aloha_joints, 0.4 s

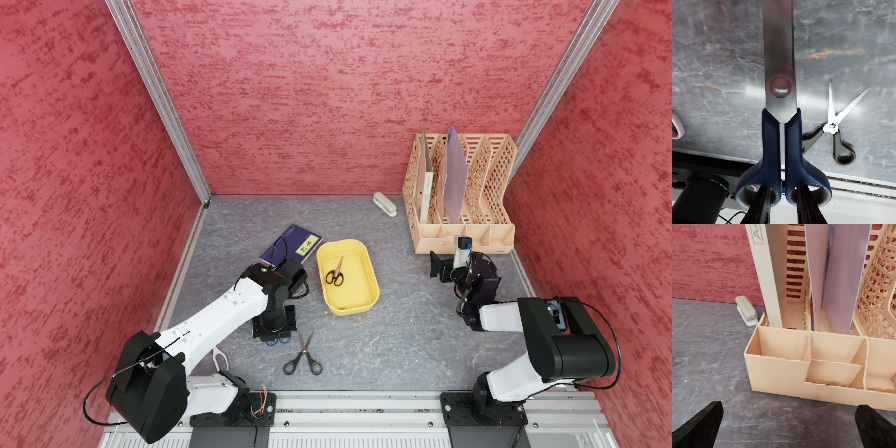R joints 2 90 21 53 -4 -3, 394 -283 119, 96 9 -28, 11 -99 3, 92. L joints -33 75 53 -73 2 -44, 147 204 106, -9 2 -100, 19 -98 -4, 20. Camera -124 65 892, 63 -1 -78, 0 -100 1
[-0.571, 1.301, 0.918, -1.276, 0.030, -0.766, 0.22, 0.028, 1.567, 0.362, 0.917, -0.068, -0.052, 1.00]

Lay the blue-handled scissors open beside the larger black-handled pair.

[-0.304, 0.954, 0.584, -1.151, 0.005, -0.314, 0.00, 0.028, 1.567, 0.362, 0.917, -0.068, -0.052, 1.00]
